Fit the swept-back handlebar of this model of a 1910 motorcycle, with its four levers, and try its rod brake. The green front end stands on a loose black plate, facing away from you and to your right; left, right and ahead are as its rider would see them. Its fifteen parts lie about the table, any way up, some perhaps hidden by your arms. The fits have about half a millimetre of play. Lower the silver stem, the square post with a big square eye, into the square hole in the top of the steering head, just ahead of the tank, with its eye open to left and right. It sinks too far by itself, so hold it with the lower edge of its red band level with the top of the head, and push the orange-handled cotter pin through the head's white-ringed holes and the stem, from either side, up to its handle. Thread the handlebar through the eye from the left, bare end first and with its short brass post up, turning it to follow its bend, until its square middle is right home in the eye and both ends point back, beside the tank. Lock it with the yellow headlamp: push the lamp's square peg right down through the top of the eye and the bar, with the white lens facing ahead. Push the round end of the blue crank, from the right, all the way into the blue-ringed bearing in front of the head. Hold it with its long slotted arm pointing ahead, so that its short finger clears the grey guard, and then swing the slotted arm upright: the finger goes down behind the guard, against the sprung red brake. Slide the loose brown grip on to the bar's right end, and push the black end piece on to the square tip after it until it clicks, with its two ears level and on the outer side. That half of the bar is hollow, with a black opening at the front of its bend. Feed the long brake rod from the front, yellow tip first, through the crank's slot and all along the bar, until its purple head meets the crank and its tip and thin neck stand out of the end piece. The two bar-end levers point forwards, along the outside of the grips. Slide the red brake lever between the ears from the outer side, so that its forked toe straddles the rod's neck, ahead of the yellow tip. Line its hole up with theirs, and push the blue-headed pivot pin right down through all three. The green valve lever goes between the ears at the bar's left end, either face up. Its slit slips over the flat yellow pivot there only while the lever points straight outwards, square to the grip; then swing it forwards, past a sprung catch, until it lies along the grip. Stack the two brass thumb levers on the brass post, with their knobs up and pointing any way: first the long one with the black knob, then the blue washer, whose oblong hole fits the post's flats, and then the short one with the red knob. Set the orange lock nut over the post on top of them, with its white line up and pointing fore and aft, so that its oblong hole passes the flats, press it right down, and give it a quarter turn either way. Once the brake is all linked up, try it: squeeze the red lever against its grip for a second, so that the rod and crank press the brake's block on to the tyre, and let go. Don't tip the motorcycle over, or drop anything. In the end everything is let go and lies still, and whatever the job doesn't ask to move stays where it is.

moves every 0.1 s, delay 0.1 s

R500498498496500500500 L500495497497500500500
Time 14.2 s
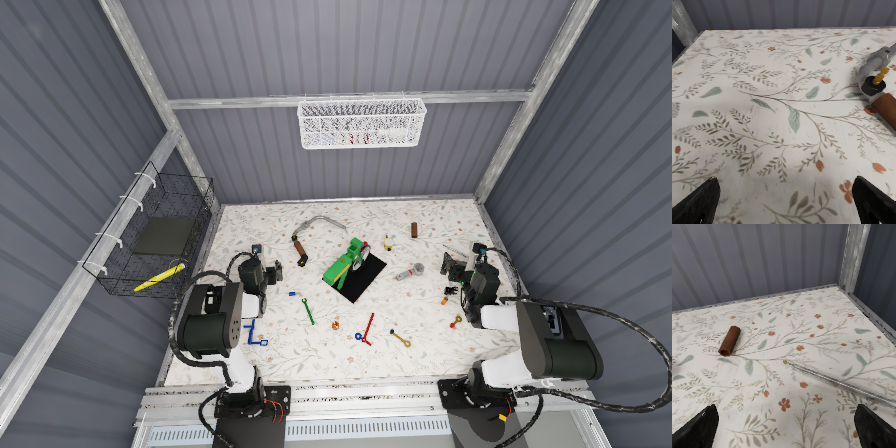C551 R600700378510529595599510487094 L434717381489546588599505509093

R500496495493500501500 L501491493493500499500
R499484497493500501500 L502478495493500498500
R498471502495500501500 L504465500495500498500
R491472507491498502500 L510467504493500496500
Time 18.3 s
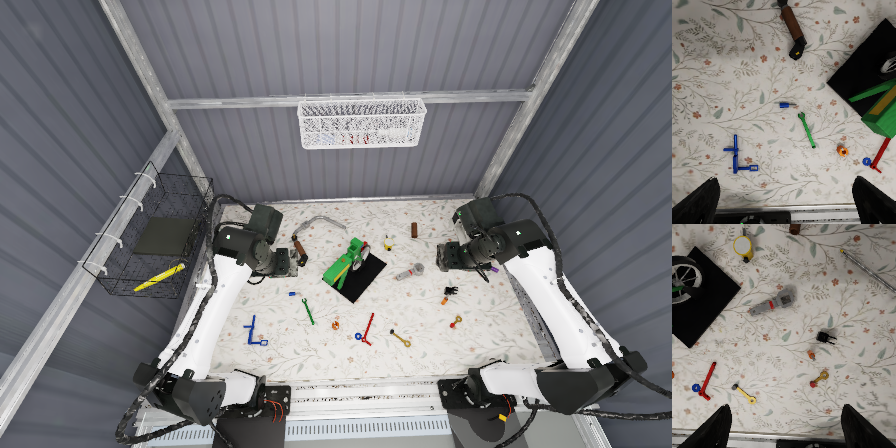C551 R574665350495593536600505502055 L459666343503593537600496501093

R512546506488508500475
R511539503490507501485
R511538501490507501500
R512539498489507501500
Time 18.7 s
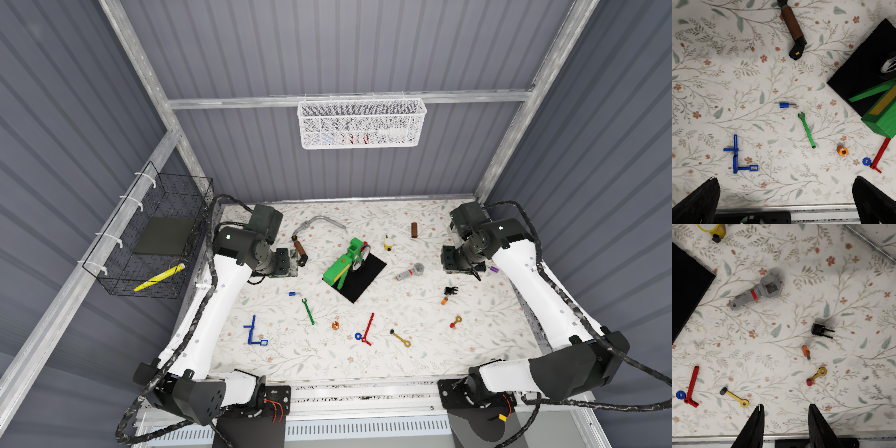C551 R578677351500597526600502494031 L459666343503593537600496501093

R512541496488508501500
R513544493487508502500
R511541492488508502500
R510535492490507503500
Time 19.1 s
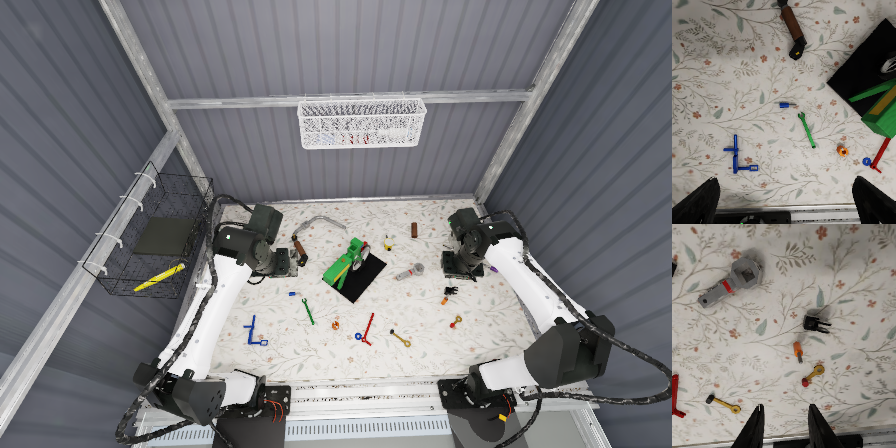C551 R583689351503599514599499486031 L459666343503593537600496501093

R507531492491505503500
R506528492493504503500
R504525491493504502500
R504523491494503502500
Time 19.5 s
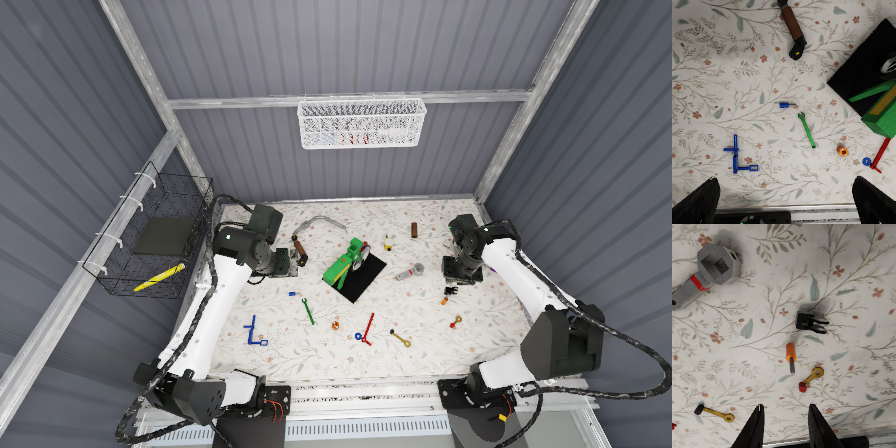C551 R585696350503600508598499482031 L459666343503593537600496501093

R502517492495502502500
R502516491495502502500
R501515490495502502500
R502517488494502502500
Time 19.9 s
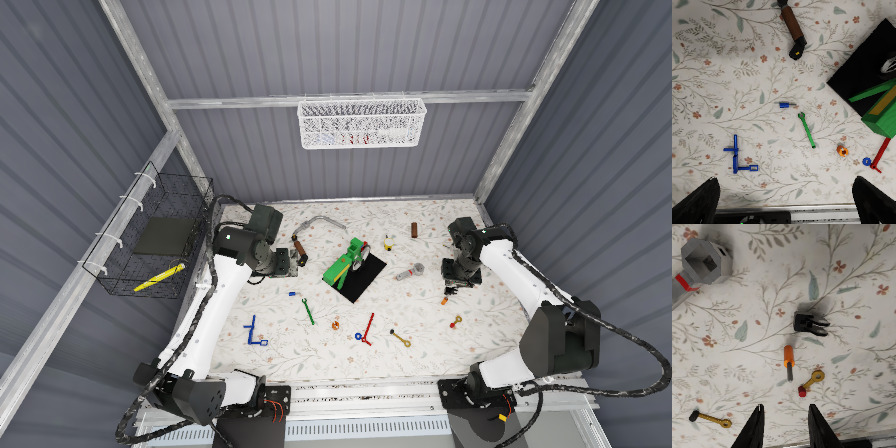C551 R585698351503600507598498481031 L459666343503593537600496501093

R502518487494502502500
R502518488494502502500
R501515489494502502500
R501512490495502502500
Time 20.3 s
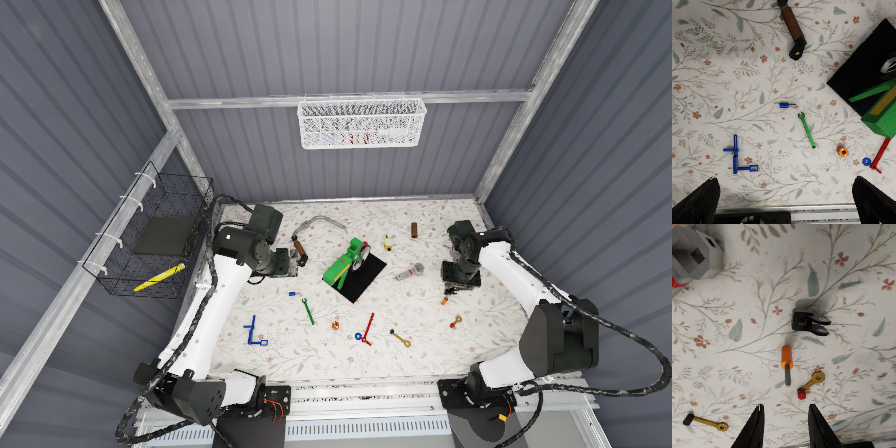C551 R586701349503600505598498480031 L459666343503593538600496501093

R501510490495501503500
R501509490495501503500
R500509490495501502500
R500509489495501502500
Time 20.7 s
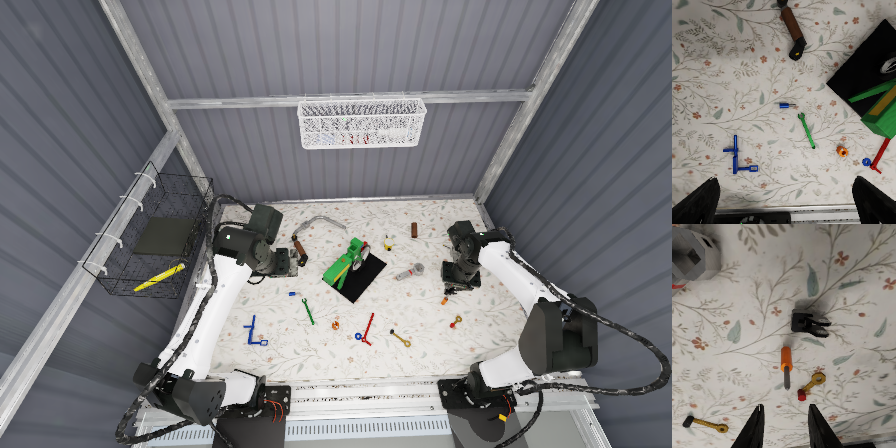C551 R586702349503600505598498479031 L459666343503593538600496501093

R500507491496500502500
R500504494497500502500
R500501497
R499501498
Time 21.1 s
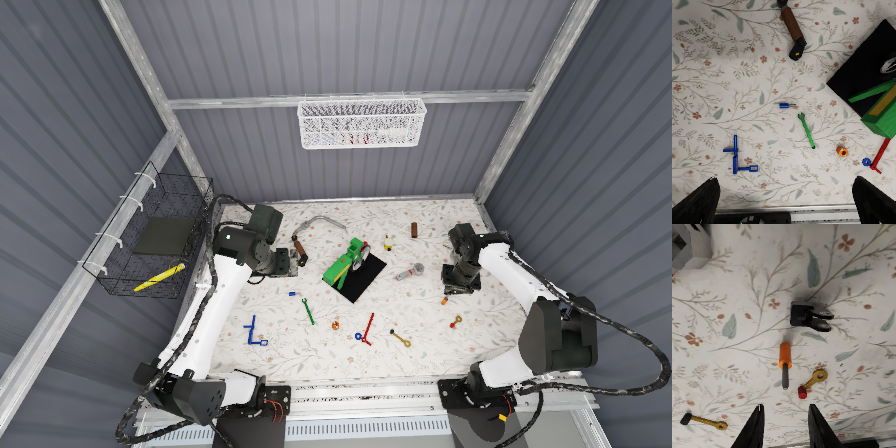C551 R586704348501600502598499478031 L459666343503593538600496501093

R500501498
R500500498
R500500498
hold
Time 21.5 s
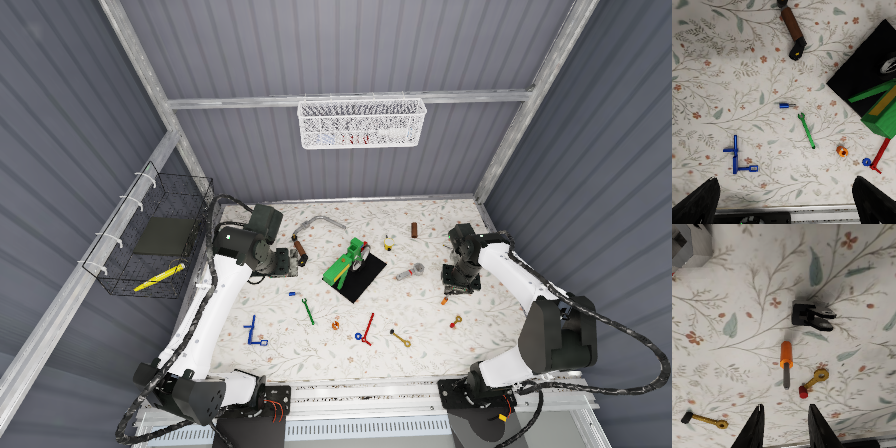C551 R586704347501600501598500479031 L459666343503593538600496501093

hold
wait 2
R500506502501497499500
R499512503502493499500
R499517504502492499500
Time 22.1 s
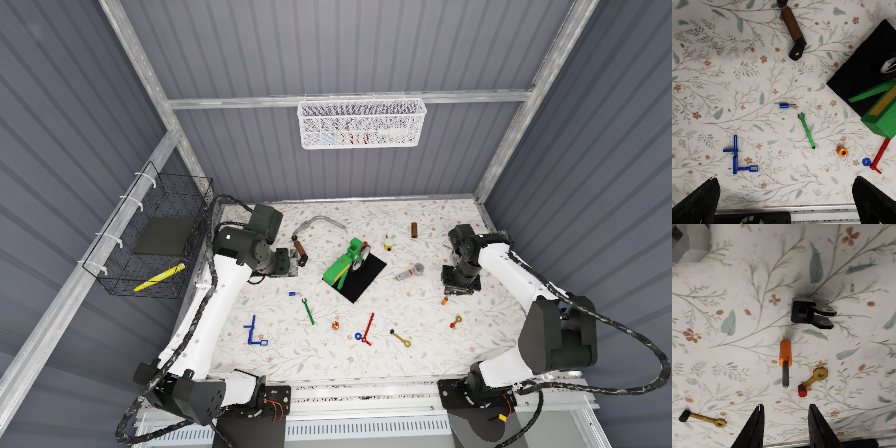C551 R586705346501600500598499481031 L459666343503593538600496501093

R499517506503493499500
R499511508504495499500
R500509508504497499500
R500508508504498499500
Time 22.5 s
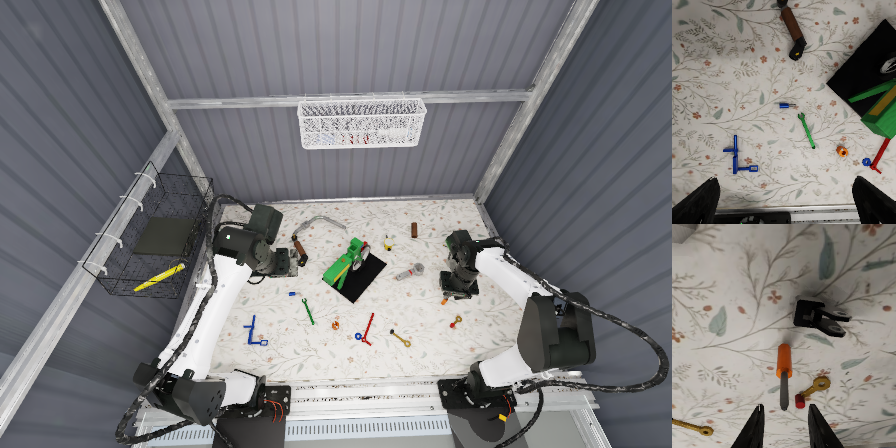C551 R586710346501600499599499486031 L459666343503593538600496501093

R500509507503499499500
R500509506
R501509506
R501506505
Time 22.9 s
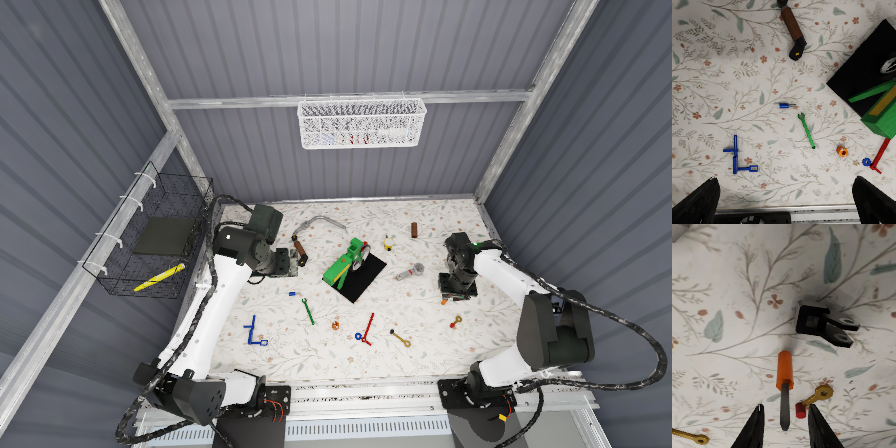C551 R586713346501600499599499486031 L459666343503593538600496501093

R500505505
R500505505502499499500
R500503505
R500502505
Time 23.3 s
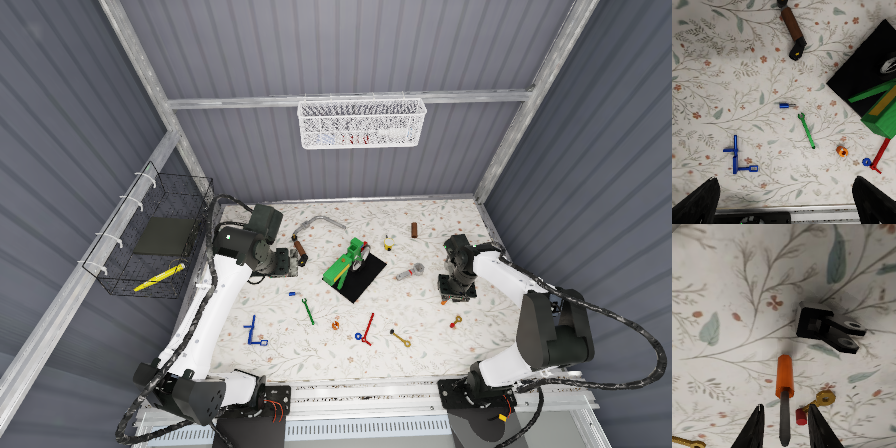C551 R586715345501600499599499487031 L459666343503593538600496501093

R500501505
R500500505
R500500504
R500500504
R500500504
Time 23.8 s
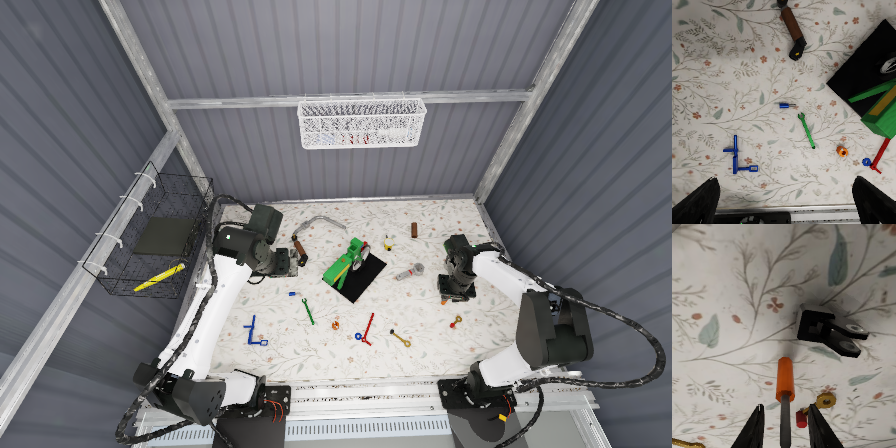C551 R586715346501600500599499487031 L459666343503593538600496501093

R501500503
hold
hold
hold
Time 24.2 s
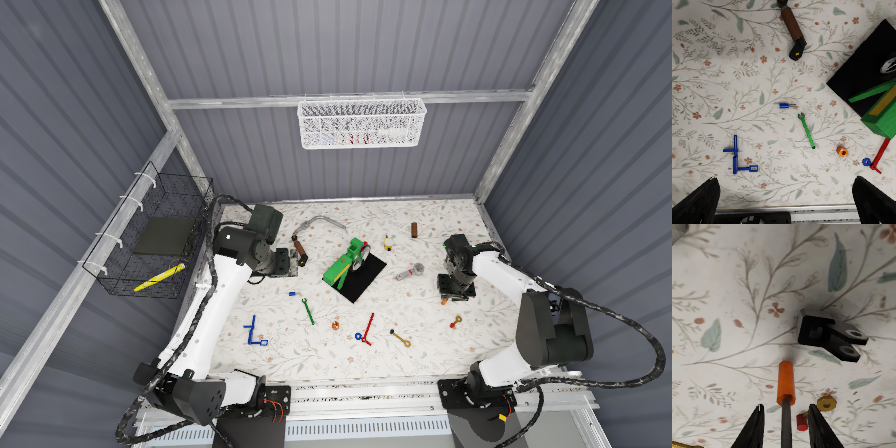C551 R586715347501600501599499487031 L459666343503593538600496501093

hold
R500500500500500500469
R500500500500500500469
R500500500500500500488
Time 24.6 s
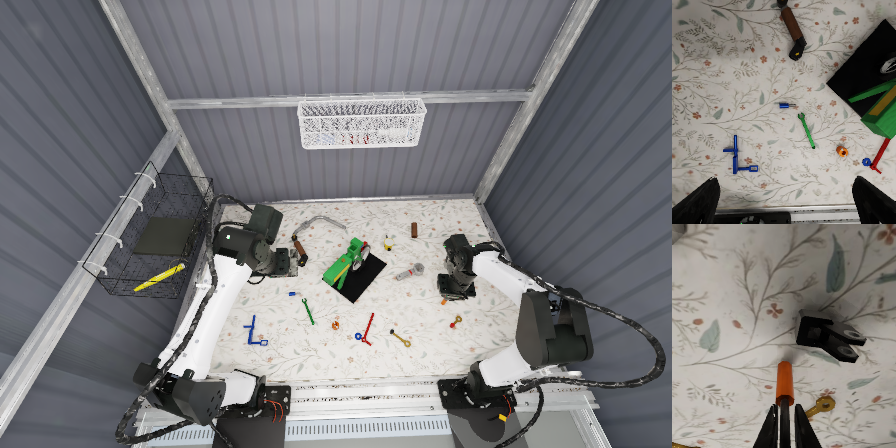C551 R586715347501600501599499487005 L459666343503593538600496501093

hold
hold
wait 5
R500492499 L511497503499498492460
R500485498 L522493506497497485460
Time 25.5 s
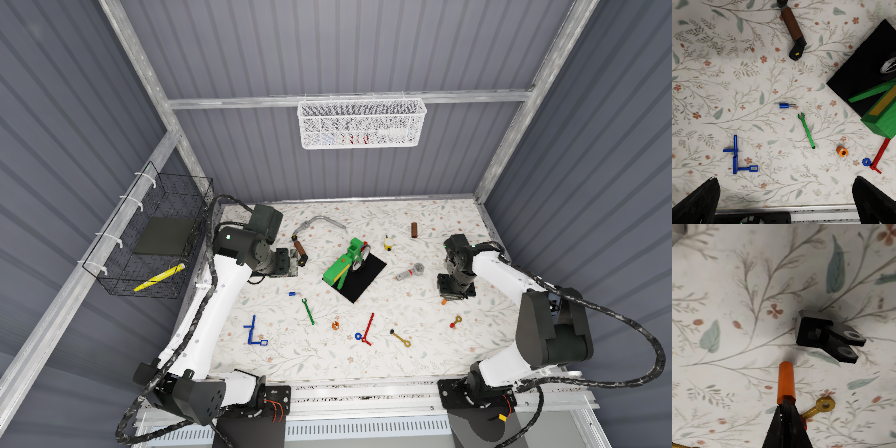C551 R586715347501600501599499487005 L459666343503593538600496501075

R499479501 L532487511496495479460
R497474506503499501496 L536484514495494476477
R493473513508497502496 L538481514493494474487
R490475514510494503496 L539480514492494473500
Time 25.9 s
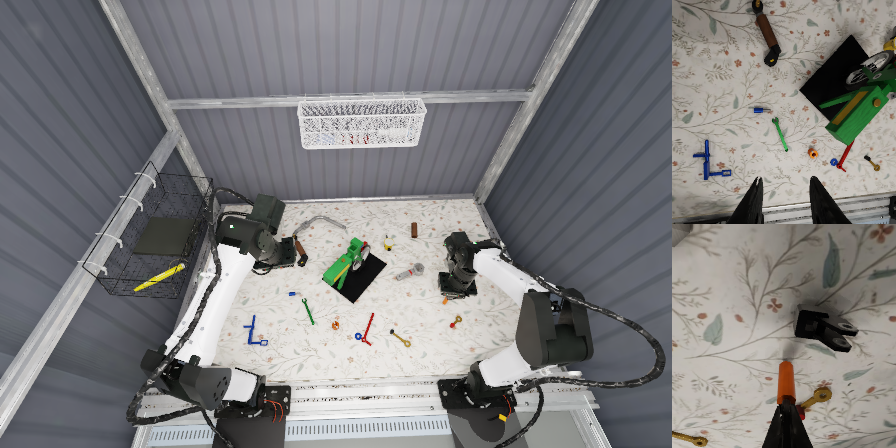C551 R586712347501600500599499487005 L469661349520591536597476506032

R484476518513492503496 L539478514490494472500
R480475523516490504496 L538478513489494471500
R476472528520488505496 L538476511488495471500
R473468532523487507496 L538476510487496471500
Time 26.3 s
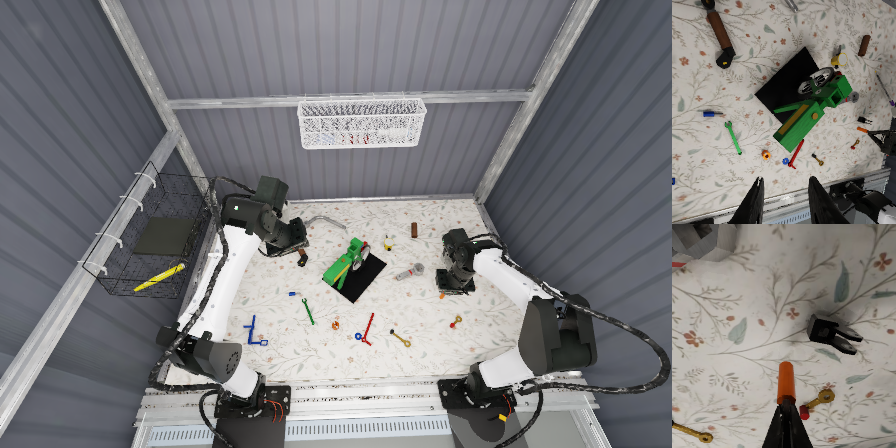C551 R582708350500600509600500496005 L480654357541585533587453513032

R469463534526486508496 L537474509486497471500
R465461534527485509496 L536474509485498471500
R462458533527484509496 L533474508484499472500
R461456532527483509496 L532473507483499472500
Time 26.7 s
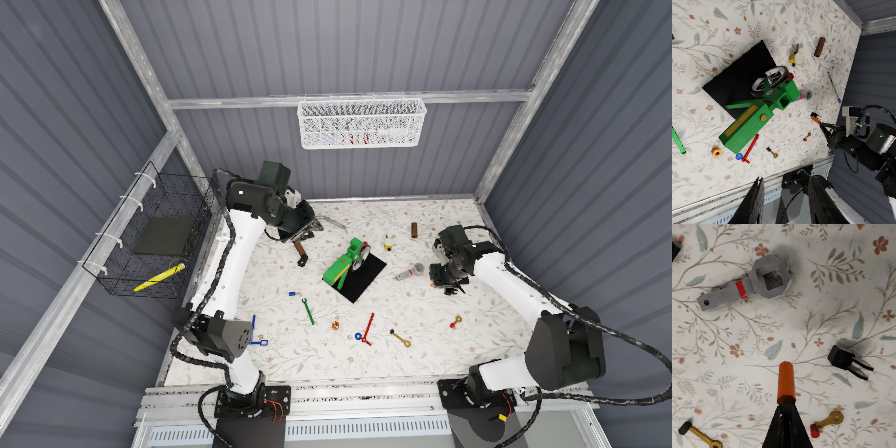C551 R574700356492596528599505511005 L490646363561574528572434521032

R461454529527483509496 L531473505482501472500
R460450528528483510496 L529472503481501472500
R460446525529484511496 L526473502481503473500
R459443523529484511496 L523474502481503474500
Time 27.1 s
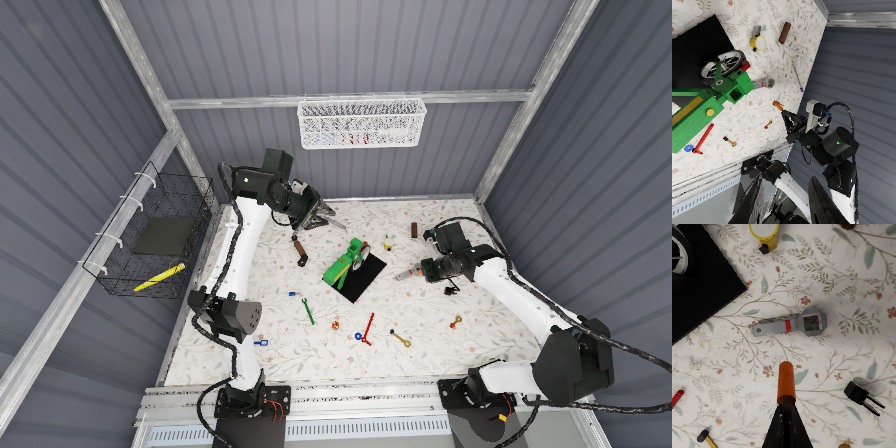C551 R564692360482588544596506528005 L498638368577561520554421530032

R469453518523488509496 L516480498485503480500
R469453515522488509496 L513483498486504483500
R468450513523487510496 L512481501488504483500
R471453512521489509496 L510483502491503485500
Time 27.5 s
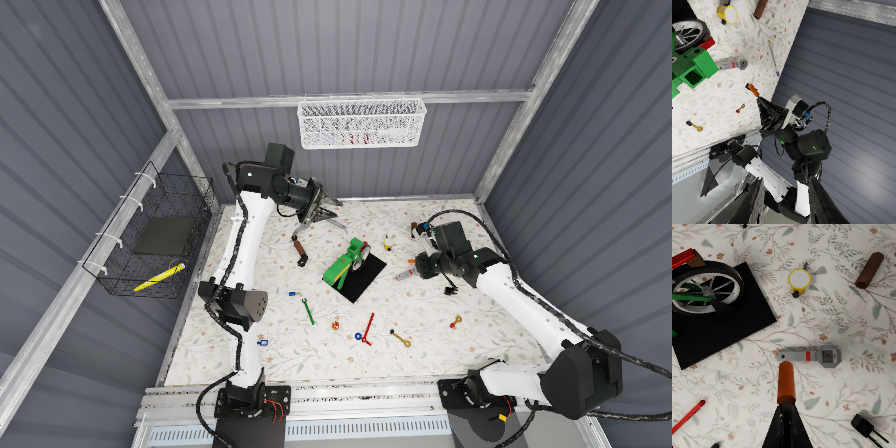C551 R557684363472579554592505540005 L503632371586549514541417536032

R469446510524488510496 L509491501490503488500
R468443508525487511496 L511492502492503489500
R471447507522488510496 L510492503495503491500
R470444505523488511496 L511496501496503493500
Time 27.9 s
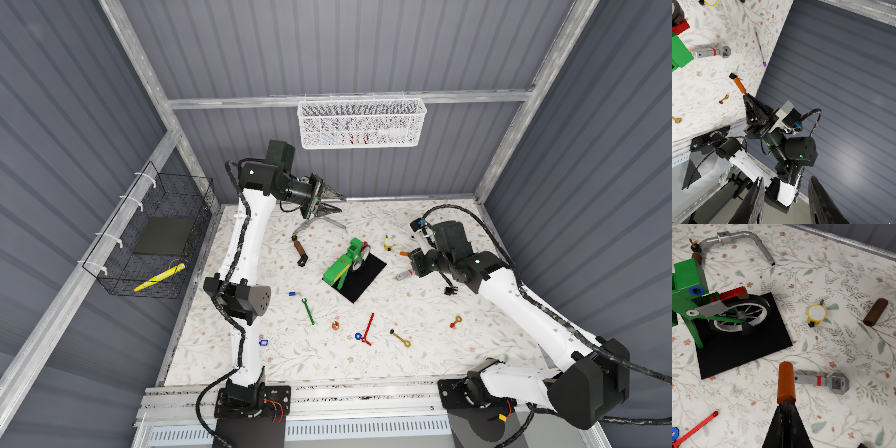C551 R550674363462569562587502550005 L505631373590543511535416542032

R469442503524487511496 L512499497496503494500
R471444502523488511496 L511499495496503495500
R470439502525488513496 L509496492498504495500
R469436502526487514496 L505485490501503495500
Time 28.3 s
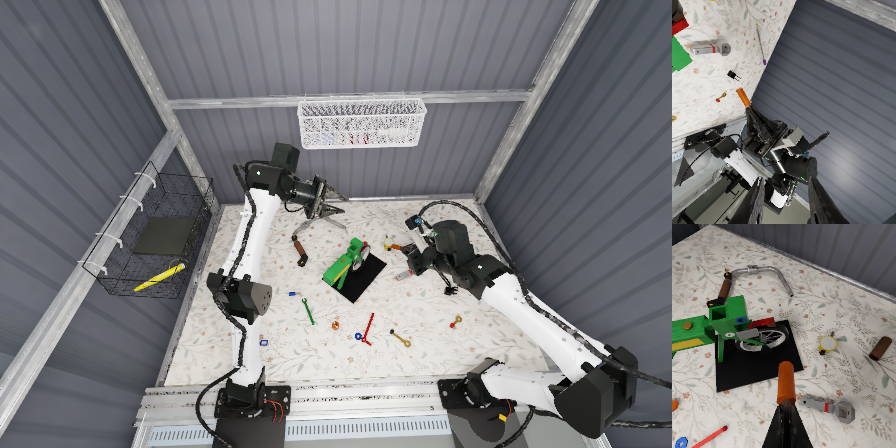C551 R543666362453558566581499558005 L507634375590543509534418546032

R472442502523488513496 L503486490501503495500
R470440503524487514496 L503486490501503495500
R468437504526487515496 L502486490501503496500
R471442504524488514496 L502488490501503496500
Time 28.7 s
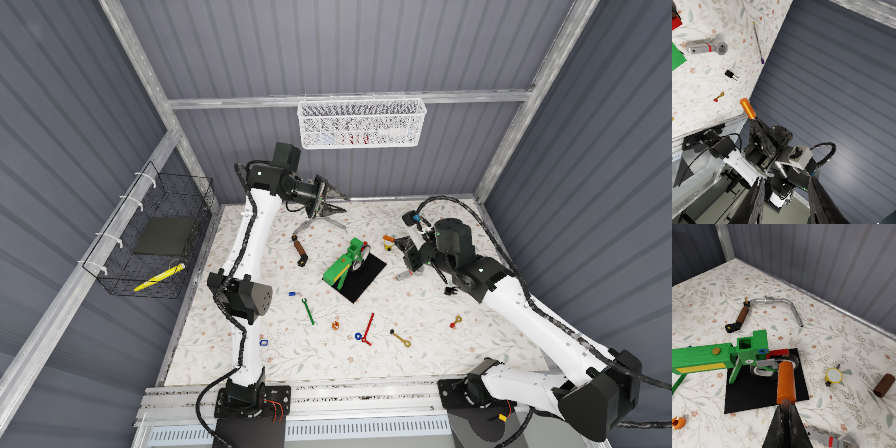C551 R537657363443544569575495566005 L507633374591541508533417545032

R469441506524488514496 L501490491501502497500
R469444508524488514496 L501492493
R472449507521489513496 L501496497
R474448506522489513496
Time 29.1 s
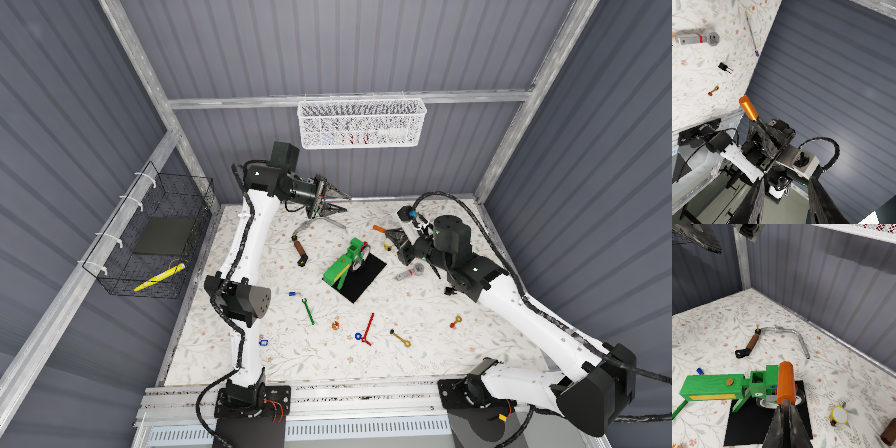C551 R529651365434531568569491571005 L508630371592538507531416544032

R477446504522490513496 L500504503
R478446503521490513496 L500504503
R482451501518492512496 L500504503
R485452499517492511496 L500504503
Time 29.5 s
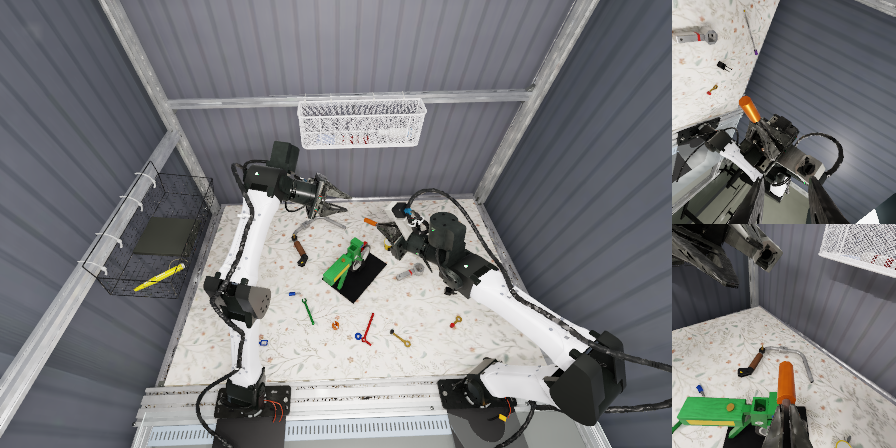C551 R525647367428522566566488575005 L508630371592538507531415543032

R486452498517493511496 L500504503
R486452498517493511496 L500504503
R487453498517493510496 L500504502
R489455497515494509496 L500504502
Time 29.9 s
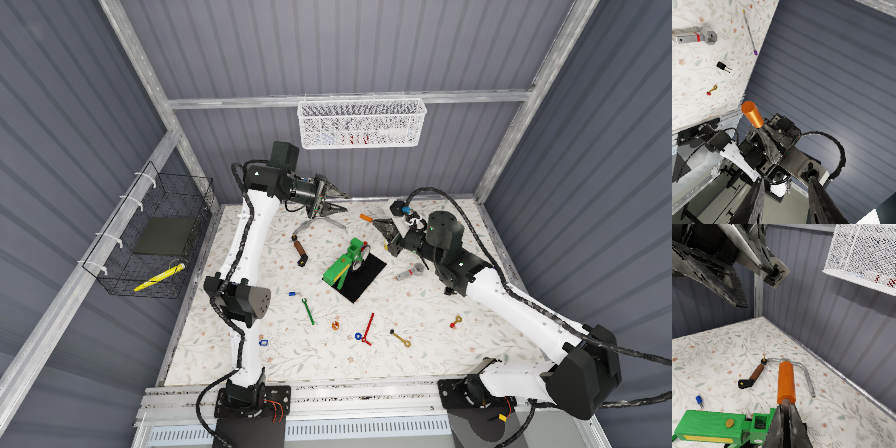C551 R522645368425516565563486576005 L508629371592538507531415543032

R489455497515494509496 L500504502
R489454497516494510496 L500504502
R490454497515494510496 L500503502
R492456495514495509496 L500503502
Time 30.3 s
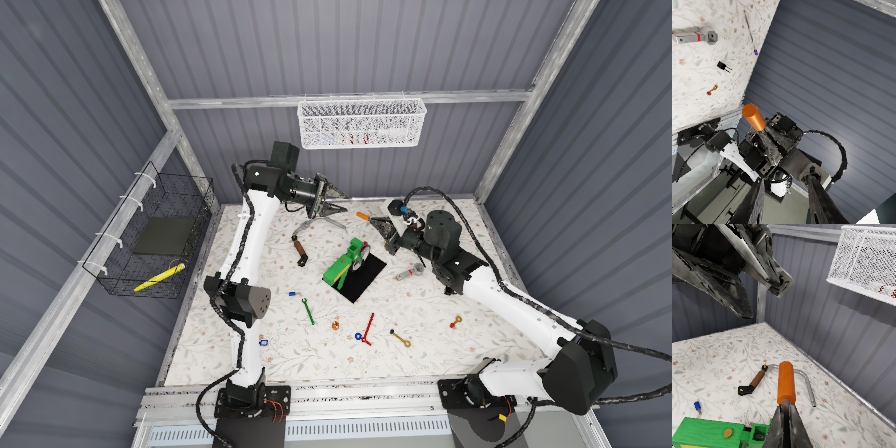C551 R520644369423512563561485577005 L508630372592538507531416544032

R494457494513496509496 L500502502
R495458494512496508496 L500502502
R495459495512496508496 L500502502
R496461495511497508496 L500502502
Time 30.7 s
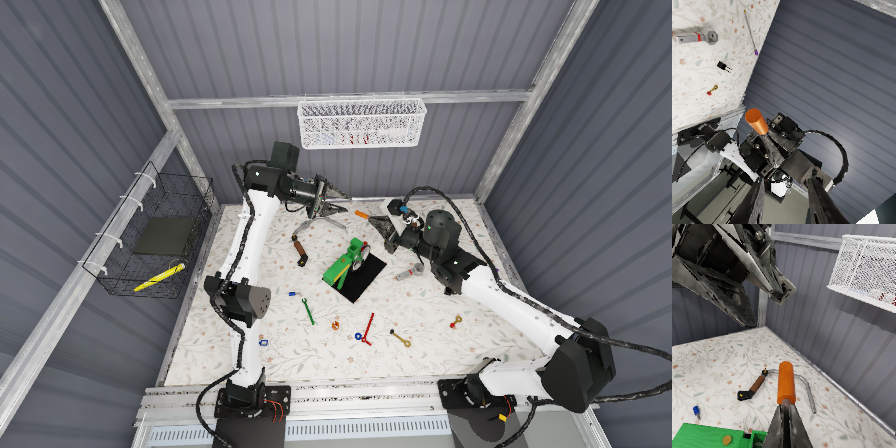C551 R520642369422510562560484578005 L508630372592538507531416544032

R497464495510497507496
R498474496508498505496
R499484497505499503496
R501492498502500502496
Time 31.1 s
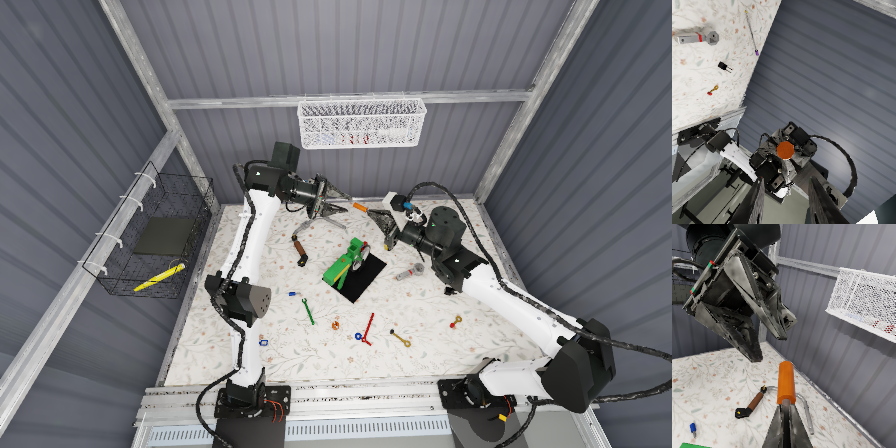C551 R519634368420501561559480578005 L508631372592538507531416544032

R501496499
R502498499
R502499500
hold
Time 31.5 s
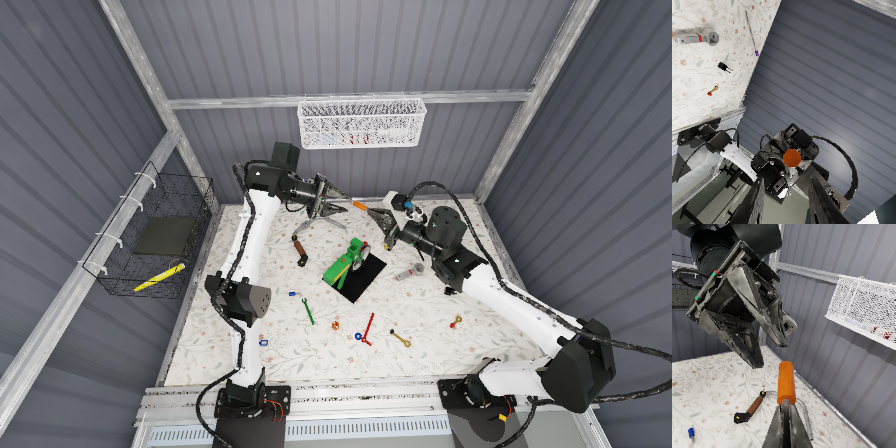C551 R519634368420500560559480578005 L508630372592538507531416544032

hold
hold
hold
hold
hold
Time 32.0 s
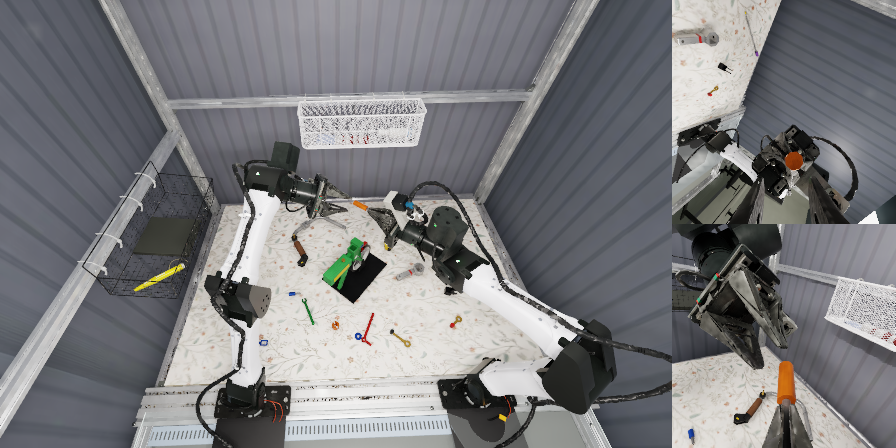C551 R519633367420499560559480578005 L508631372592538507532416544032

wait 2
L505500500
L510500501500499501500
L515499501
L518498502502500500500
L514498503
L511499504
